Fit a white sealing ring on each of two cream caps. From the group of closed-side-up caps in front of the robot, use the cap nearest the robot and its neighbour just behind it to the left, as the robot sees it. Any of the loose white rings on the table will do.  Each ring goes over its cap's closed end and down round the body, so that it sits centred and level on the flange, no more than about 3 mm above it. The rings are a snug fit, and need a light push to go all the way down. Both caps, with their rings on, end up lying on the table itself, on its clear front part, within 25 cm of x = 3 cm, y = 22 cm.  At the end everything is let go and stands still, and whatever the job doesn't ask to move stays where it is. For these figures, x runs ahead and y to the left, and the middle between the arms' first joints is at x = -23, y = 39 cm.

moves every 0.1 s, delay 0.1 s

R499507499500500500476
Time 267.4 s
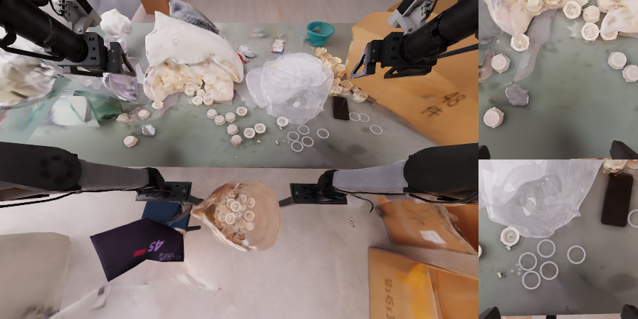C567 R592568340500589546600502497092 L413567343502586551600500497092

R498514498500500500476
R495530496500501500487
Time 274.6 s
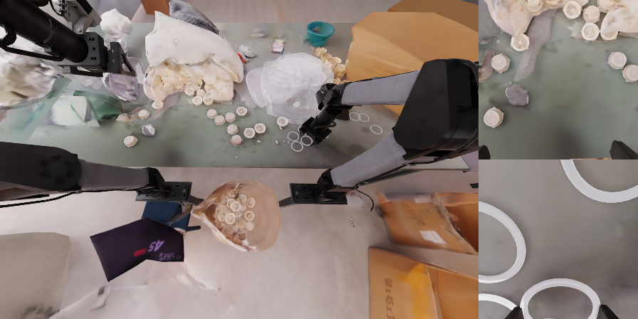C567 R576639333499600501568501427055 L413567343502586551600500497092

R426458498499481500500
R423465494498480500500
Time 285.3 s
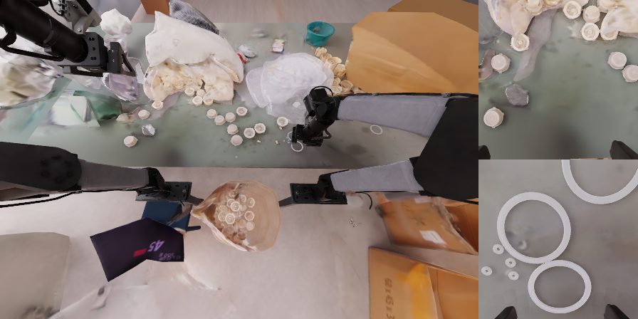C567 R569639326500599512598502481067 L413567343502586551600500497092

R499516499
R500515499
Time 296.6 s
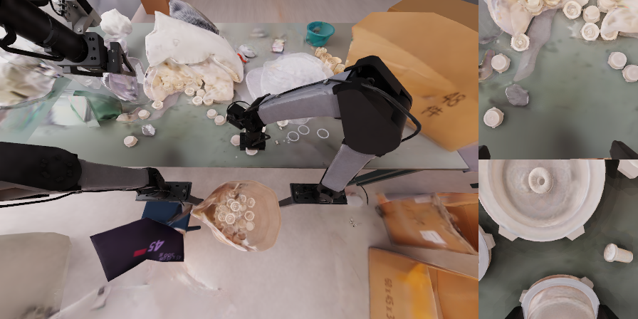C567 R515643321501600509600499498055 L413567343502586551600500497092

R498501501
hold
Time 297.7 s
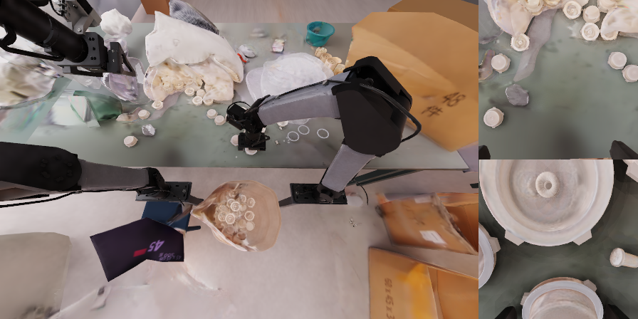C567 R514643321501600509600499498067 L413567343502586551600500497092

R499433501
R501432500
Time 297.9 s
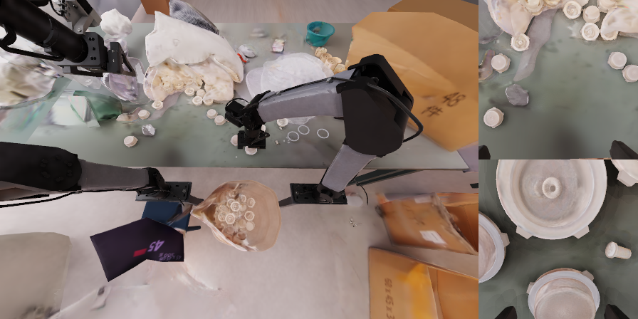C567 R513637322500600510600500498067 L413567343502586551600500497092

R505438497
R508456494
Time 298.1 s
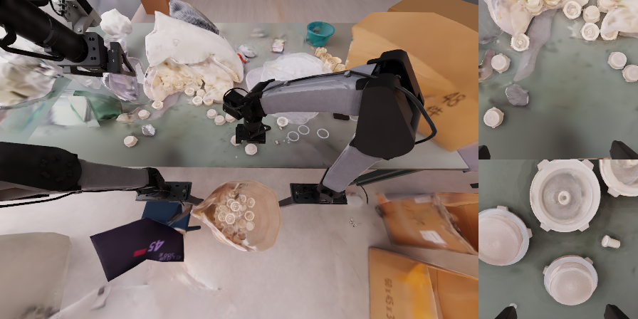C567 R511629323498599511600502498067 L413567343502586551600500497092

R509470493
R508477494
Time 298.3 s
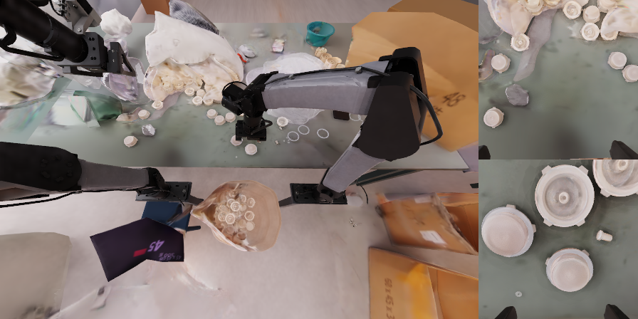C567 R512627323500599510600500498067 L413567343502586551600500497092

R505477496
R503477498
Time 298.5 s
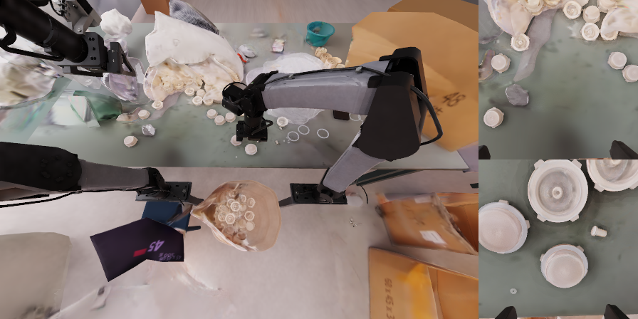C567 R513627322501600509600499498067 L413567343502586551600500497092

R502477499
R502480499502500502500
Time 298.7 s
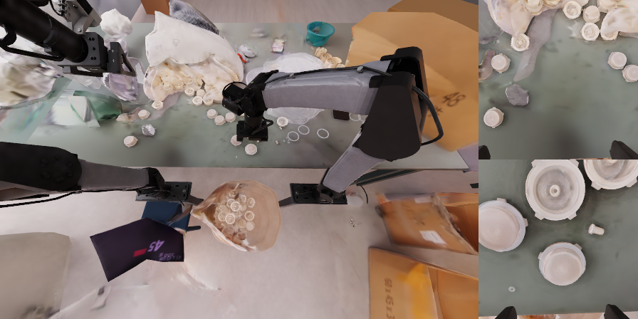C567 R513625322501600509600500498067 L413567343502586551600500497092

R502486499
R502494499
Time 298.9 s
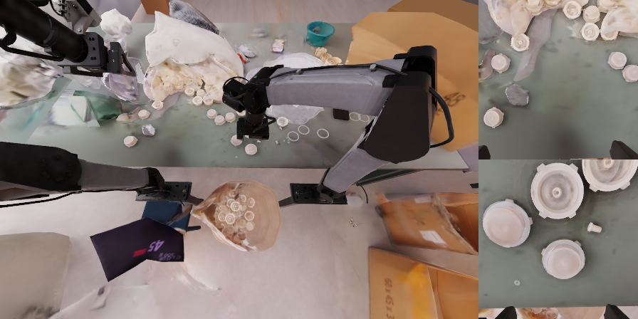C567 R513621322499599511600501498067 L413567343502586551600500497092

hold
R500502500
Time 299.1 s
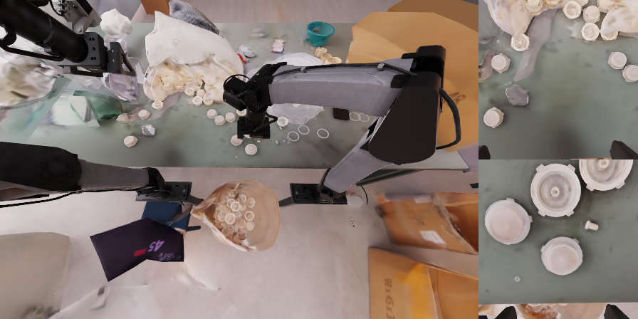C567 R514621322499599511600501498067 L413567343502586551600500497092

R499502501
R499502501
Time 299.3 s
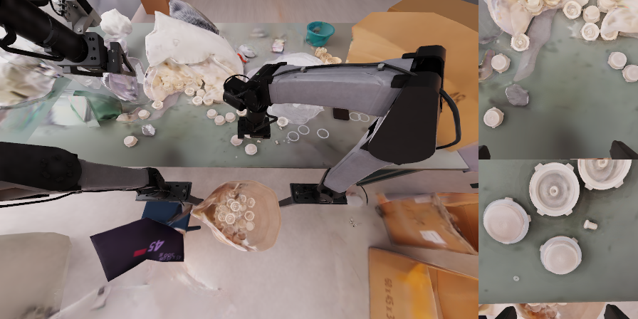C567 R514621322500599511600501498067 L413567343502586551600500497092

R499502501
R499502501
R499502501
R499502501
R499502501
R499502501
R499502501
R499502501
R499502501
R499502501
R499502501
R499502501
R499502501
R499502501
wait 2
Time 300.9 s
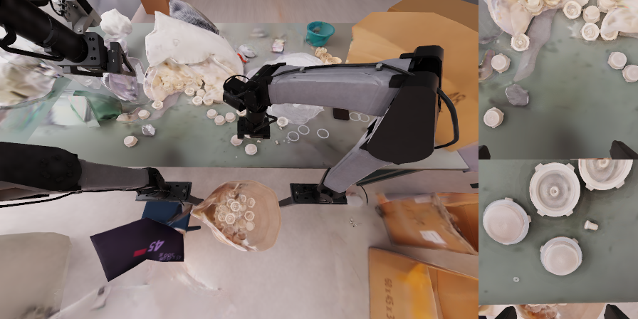C567 R514621322500599511600501498067 L413567343502586551600500497092

done
